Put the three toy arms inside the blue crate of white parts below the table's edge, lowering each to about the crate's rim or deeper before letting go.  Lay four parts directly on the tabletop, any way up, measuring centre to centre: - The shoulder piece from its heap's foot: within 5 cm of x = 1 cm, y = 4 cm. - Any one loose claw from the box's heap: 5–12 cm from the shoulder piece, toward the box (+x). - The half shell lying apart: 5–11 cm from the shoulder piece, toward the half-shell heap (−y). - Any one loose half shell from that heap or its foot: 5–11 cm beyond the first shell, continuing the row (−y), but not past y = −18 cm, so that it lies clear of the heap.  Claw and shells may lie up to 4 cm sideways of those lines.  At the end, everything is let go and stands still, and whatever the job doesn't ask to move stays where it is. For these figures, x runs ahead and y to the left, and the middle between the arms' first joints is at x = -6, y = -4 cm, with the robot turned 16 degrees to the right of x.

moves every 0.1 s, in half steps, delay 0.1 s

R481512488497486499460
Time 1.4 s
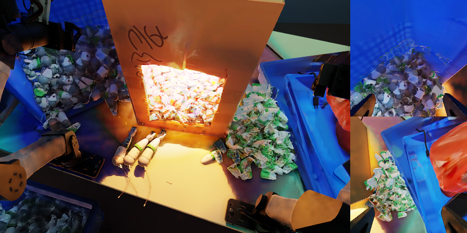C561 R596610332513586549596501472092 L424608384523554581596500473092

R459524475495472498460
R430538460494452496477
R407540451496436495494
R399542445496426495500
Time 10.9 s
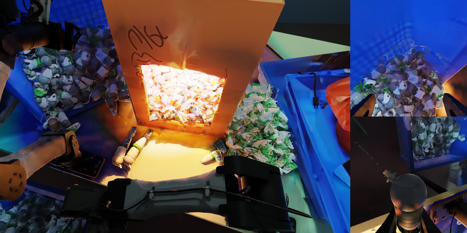C561 R450671269459591503415461536030 L424608384523554581596500473092

R370536443473540525490
R356534457467544527490
R351530461461546527490
R350530461459546528490
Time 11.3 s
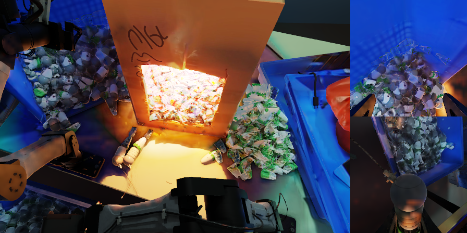C561 R430682259449586500427457553030 L424608384523554581596500473092

R351532459457544527490
R356542455453542528490
R359548454451542529490
R384572462450542527490
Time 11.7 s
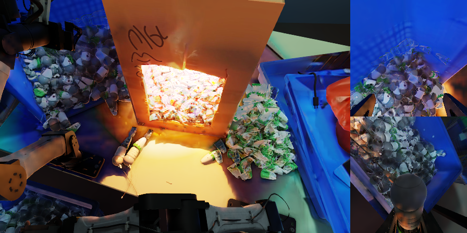C561 R406693253438578497446459574030 L424608384523554581596500473092

R404592469448542526490
R433600480454536521490
R450600486459530517490
R464570490471520513490
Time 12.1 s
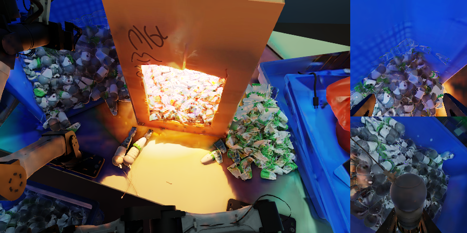C561 R392713249428569495465471589030 L424608384523554581596500473092

R469538490478514510490
R469494492485508512490
R471468491490504512490
R476460492491502510490
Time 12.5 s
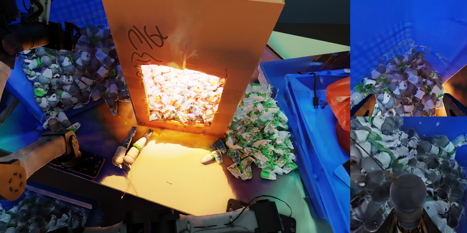C561 R390726249427568495472477593030 L424608384523554581596500473092

R478462493493502509490
R480466492493502509490
R480468492493502509490
R480468492494500507490
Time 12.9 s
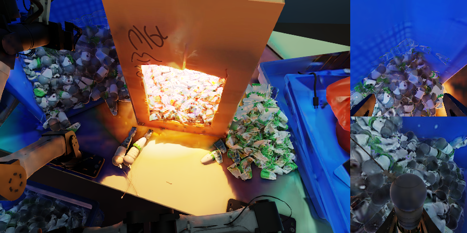C561 R390725249427568495473477593030 L424608384523554581596500473092

R482468492495500508490
R483470494495500508490
R485474493494500507490
R487478494493500505490
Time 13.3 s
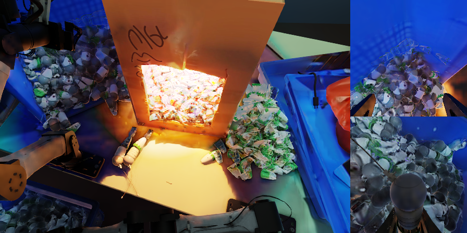C561 R389724249426567495473477594030 L424608384523554581596500473092

R487478494494500507490
R487476494494500507490
R487478494494500507490
R489478493495500504490
R490478495495502504490
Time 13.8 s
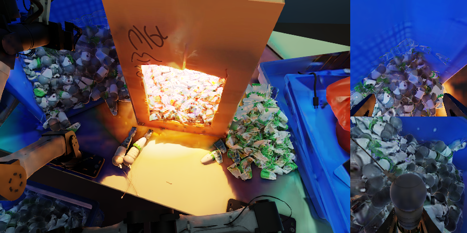C561 R389724249426567495473477594030 L424608384523554581596500473092

R487478494495502504490
R487478494495500504490
R485476495494502507490
R485474495494502507490
R485476495494502507490
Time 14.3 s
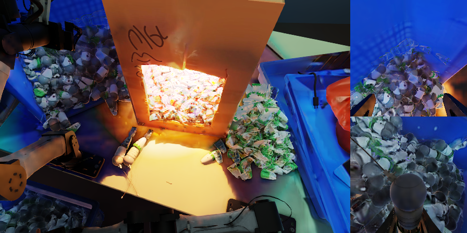C561 R389724249426567495473478593030 L424608384523554581596500473092

R485476495494500507490
R485476495494500507490
R485476495494500507490
R485476495494502507490
R485476495494502507519
R487476494496502506519
R488478496496500506513
R488480496496500506500
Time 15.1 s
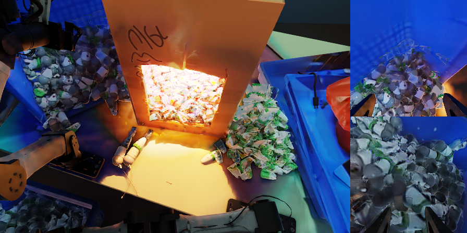C561 R389723248426567494473478594048 L424608384523554581596500473092

R490452497496500506500
R493428498496500506500
R503380501
R496318501497500510500
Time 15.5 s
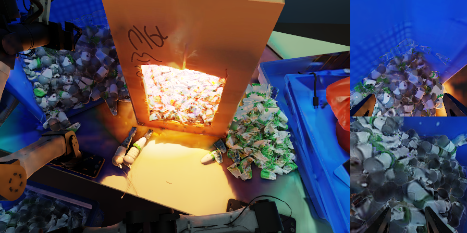C561 R392726249429570494472479594048 L424608384523554581596500473092

R510280509502494512500
R535282519508488505500
R576328532518482496500
R602376541524478489500
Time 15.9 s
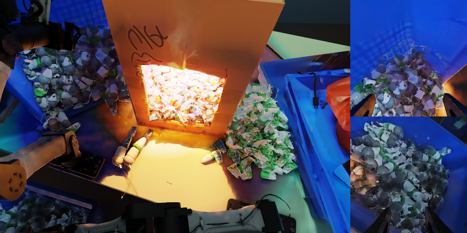C561 R398701249430571494468477592048 L424608384523554581596500473092

R620408554528476483500
R625414561529474481500
R621406562528474483500
R617396557529472487500
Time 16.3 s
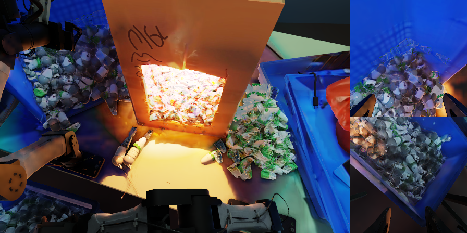C561 R421691255443582496453472584048 L424608384523554581596500473092

R613398565527470488500
R611408576527470486500
R604424598523472481500
R598434611519472476500
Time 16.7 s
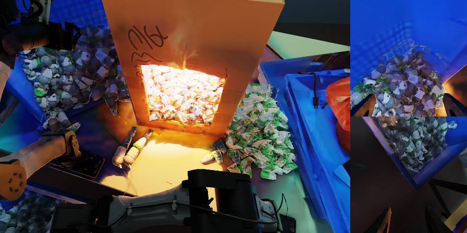C561 R442679265455589500438469572048 L424608384523554581596500473092

R583444623512470474500
R568448628508470476500
R545444635503470480500
R531444638501468480500
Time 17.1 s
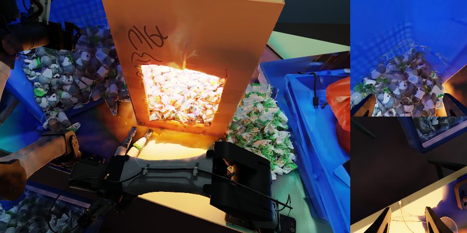C561 R460675286478597501425482564048 L424608384523554581596500473092

R529462638500468477500
R536482638499468473500
R531486619500472477500
R523484604503474484500
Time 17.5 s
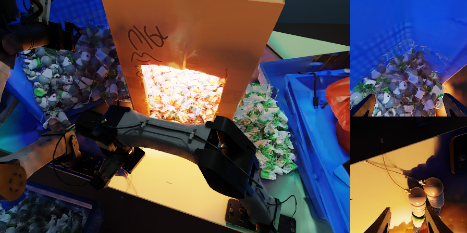C561 R467669308495600498417497556048 L424608384523554581596500473092

R511486566504480492500
R506490538504486499500
R503492520504492499500
R504492516
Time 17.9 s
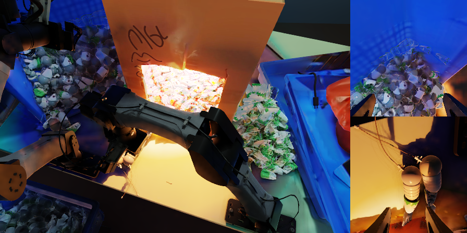C561 R469668317500600497412501548048 L424608384523554581596500473092

R504492516
R505494513
R505494513
R505494513
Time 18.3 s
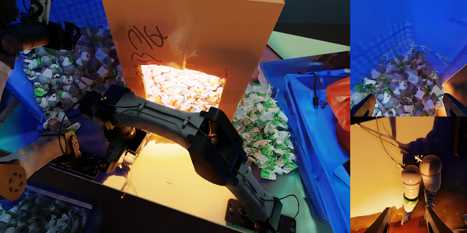C561 R469668317500600498412502547048 L424608384523554581596500473092

R504494511
R504494511
R504496511
R504496511
R504496511
R504496511
R504496511
R504496511
R504496511
R503496509
R502498506
R501498504
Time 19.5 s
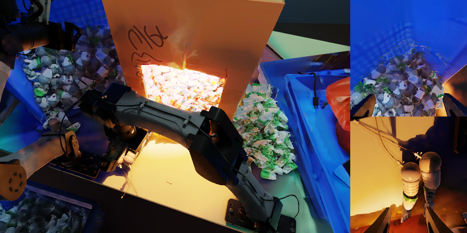C561 R469668318501600498412501547048 L424608384523554581596500473092

R501498504
hold
hold
hold
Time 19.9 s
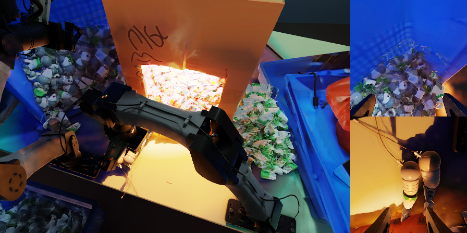C561 R469667319501600499412501547048 L424608384523554581596500473092

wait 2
R501518502500496500500
R503534503500490500500
R507552502499490498500
R515558494496492495500
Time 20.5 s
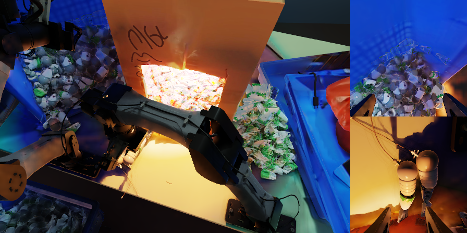C561 R468669320499600500411499545048 L424608384523554581596500473092

R514552493496494495500
R512546493496496495500
R511534494
R510530492
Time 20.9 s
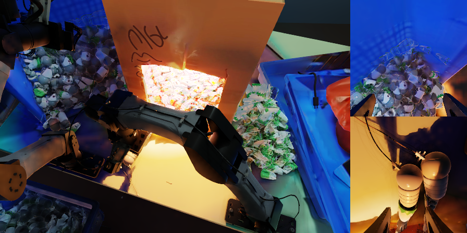C561 R469675320500600499409500542048 L424608384523554581596500473092

R510530492
R510532492
R512534491
R512534491
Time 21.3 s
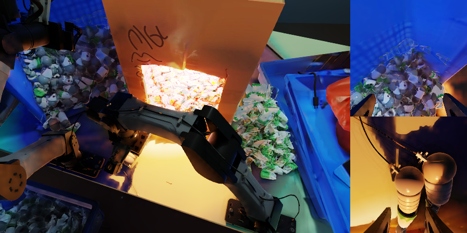C561 R469678320499600499409500542048 L424608384523554581596500473092

R512532491
R512526491
R512522491
R512520491
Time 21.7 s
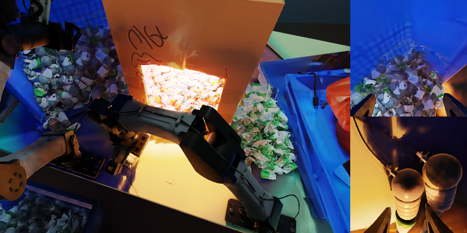C561 R469680320499600499409500542048 L424608384523554581596500473092

R511520490
R512520491
R510514492
R508514493
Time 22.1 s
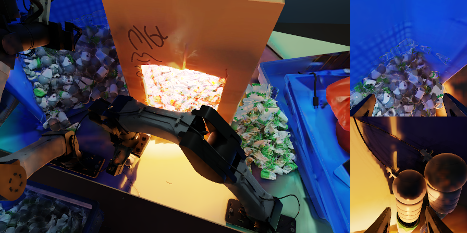C561 R469681320500600499409500542048 L424608384523554581596500473092

R508514493
R508514493
R508514493
R508512493
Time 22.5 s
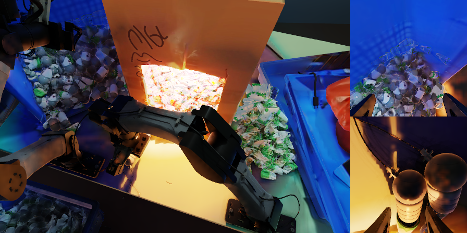C561 R469681320500600499409501542048 L424608384523554581596500473092

R506510493
R504508494
R504508494
R504508494
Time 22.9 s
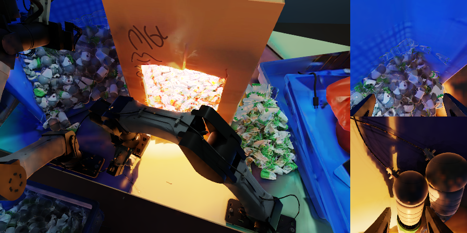C561 R470681320501600499409501542048 L424608384523554581596500473092

R504508494
R504508494
R504506494
R504506494
R504506494
R504506494499498498467
R502506495499498498467
R499500496500500500485
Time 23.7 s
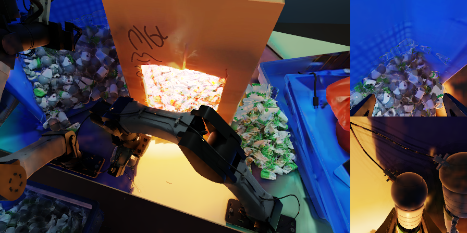C561 R470682319501600498409502542031 L424608384523554581596500473092

R499500498500500500485
R499500498500500500485
hold
R500474489
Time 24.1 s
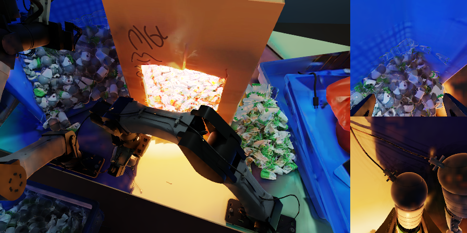C561 R470682319501600498409502542031 L424608384523554581596500473092

R501450480
R485424448502500512490
R462400420507500525490
R440402382510500539490
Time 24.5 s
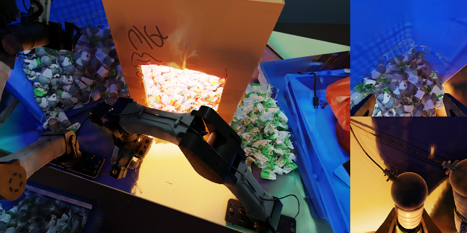C561 R472681316505600497409506541031 L424608384523554581596500473092

R427418360512502549490
R434444349506506547490
R443458346503510542490
R438464354501514542490
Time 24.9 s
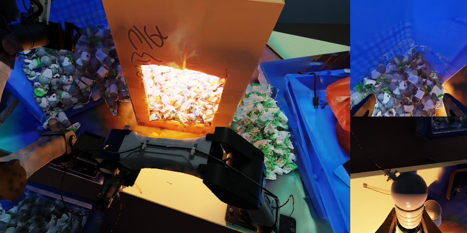C561 R461674294482598503409482536031 L424608384523554581596500473092

R433462363499516545490
R416470382494522543490
R405480397489528540490
R386502422479536535490
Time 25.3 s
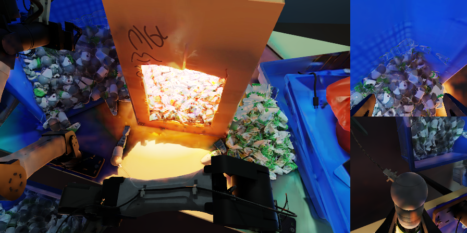C561 R448674271461592503416463538031 L424608384523554581596500473092

R375528439472540527490
R363532457467542527490
R353524460462542529490
R349518460460540530490
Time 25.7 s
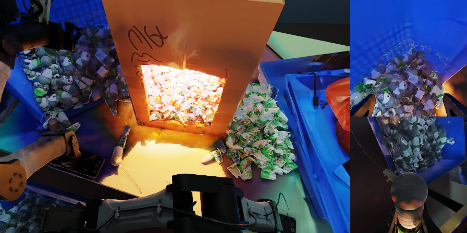C561 R429684263450586501429458556031 L424608384523554581596500473092

R349518453456538531490
R356530451453538530490
R364538448452536531490
R387562452451536529490
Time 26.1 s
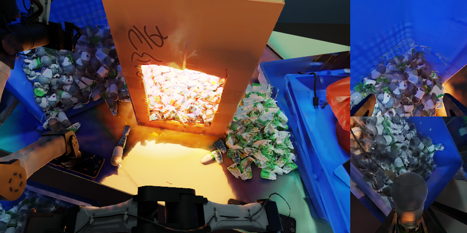C561 R405695260438579498448461576031 L424608384523554581596500473092

R408578457451536529490
R435582462457530522490
R451578465462526518490
R460546468472516517490
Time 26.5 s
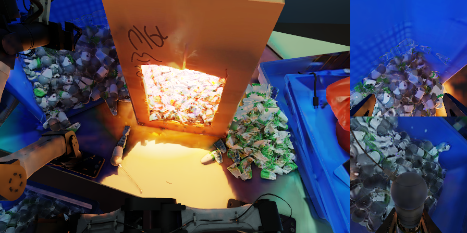C561 R393716257429571496467472590031 L424608384523554581596500473092

R461518470480508516490
R464480471488504513490
R466456472490500514490
R471448472492500514490
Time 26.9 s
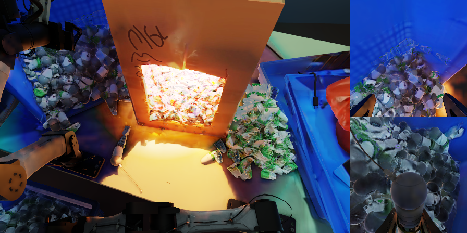C561 R392727257428569496473477594031 L424608384523554581596500473092

R471448472492498514490
R473450474493498511490
R473450474493498511490
R473450472493498511490
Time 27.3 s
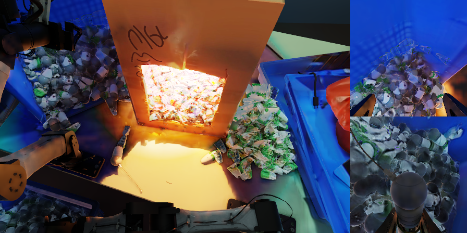C561 R391727257428569496473478594031 L424608384523554581596500473092

R475452473493498511490
R475454473493498511490
R477456472493498511490
R477456472493498511490
R477456472493498511490
R477456472493498511490
R477456472493498511490
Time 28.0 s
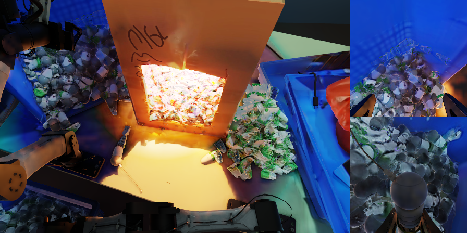C561 R391726257427568496474478594031 L424608384523554581596500473092

R478458476495498508490
R481462483496498508490
R487472494
R494484500
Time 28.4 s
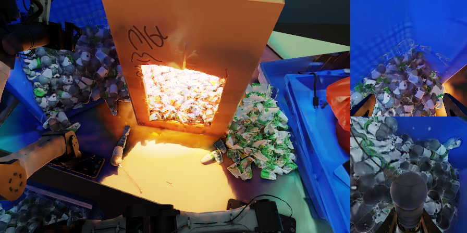C561 R389723253425566493473479594031 L424608384523554581596500473092

R492482503
R492484503
R492482503
R492482503
R494484502
R494484502
R494484502
R494484502499500503524
R494484502499500503524
R494484502499500503516
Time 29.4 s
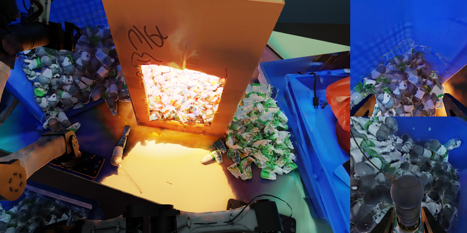C561 R389723253425566493473479594046 L424608384523554581596500473092

R495484504
R497456503
R500428506
R509378507502500499500
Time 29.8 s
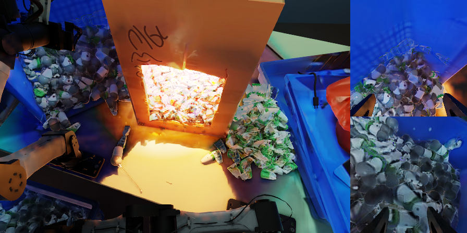C561 R389723253425566493473480594053 L424608384523554581596500473092

R510330511
R538316518509494501500
R569330526517488494500
R609378535526480484500
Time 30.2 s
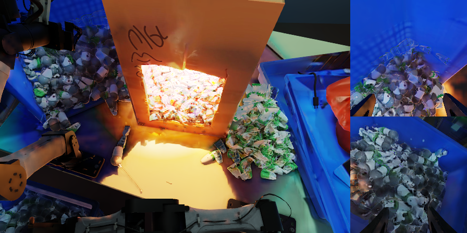C561 R394701253427568493471479593053 L424608384523554581596500473092

R632416539532474478500
R645440547535472474500
R645442553537470474500
R641434559538468475500
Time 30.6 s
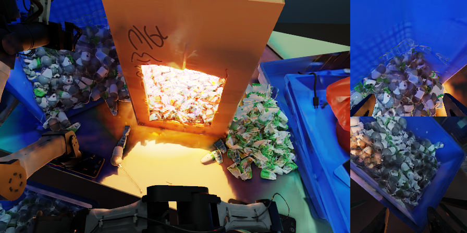C561 R416687257438578494457473586053 L424608384523554581596500473092

R638428562539466477500
R627430584537460474500
R619440603538456469500
R593454632534448466500
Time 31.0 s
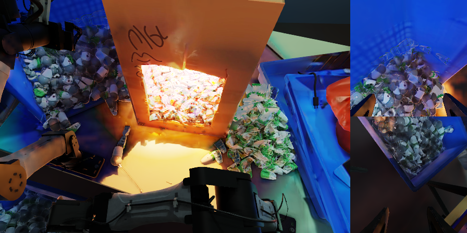C561 R439676266454589498438469572053 L424608384523554581596500473092

R576466643529442464500
R539468652524436466500
R513472653519432465500
R510496654517430460500
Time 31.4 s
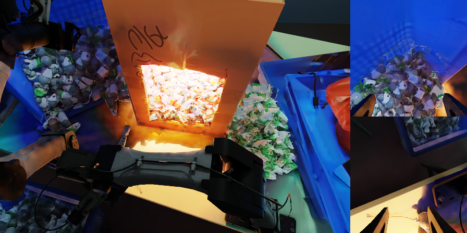C561 R452668290475597501418478553053 L424608384523554581596500473092

R514510655514428457500
R512510638515436465500
R511508624515442471500
R512508579512458481500
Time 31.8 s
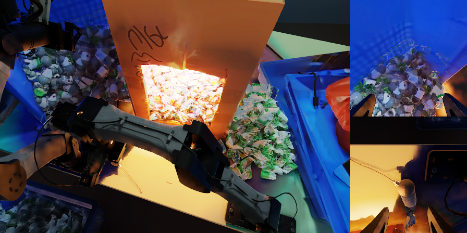C561 R454666313496600501404496527053 L424608384523554581596500473092

R506514545509472490500
R512514521505484492500
R514514514503490490500
R514514514503494490500
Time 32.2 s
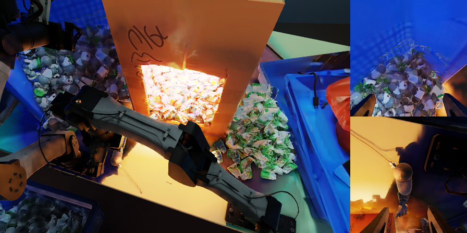C561 R453665318498600504401497514053 L424608384523554581596500473092

R514516514503496490500
R515520512501496491500
R515522512500496489500
R517522511500496489500
